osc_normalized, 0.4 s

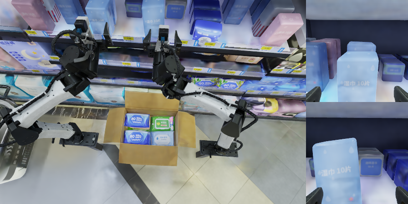R 341 -34 495, 98 -1 18, -1 -100 1, 93. L 345 230 507, 98 5 20, 5 -100 1, 93. Camera -149 -21 966, 39 1 -92, 7 -100 2

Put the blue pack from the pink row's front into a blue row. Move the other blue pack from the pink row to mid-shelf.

[0.000, 0.176, 0.004, 0.002, -0.001, -0.001, -1.00, 0.015, 0.345, -0.001, -0.006, -0.004, -0.012, -1.00]
